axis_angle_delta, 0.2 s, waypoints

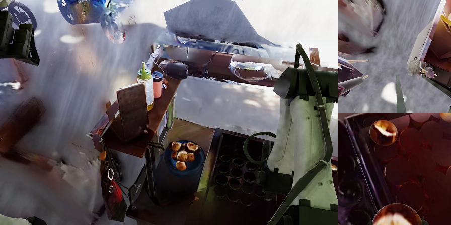R 304 -374 -195, 44 -53 -72, -72 -69 7, 41. L 269 269 304, 47 0 -88, -2 -100 -1, 92. Camera -130 -11 542, 72 -1 -70, -4 -100 -3

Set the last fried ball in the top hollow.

right position: 3.8 8.5 0.5; rotation: 0.10 0.14 0.98 29.8; gripper: 4.0
left position: 0.0 0.0 0.0; rotation: -0.01 -0.99 -0.13 0.1
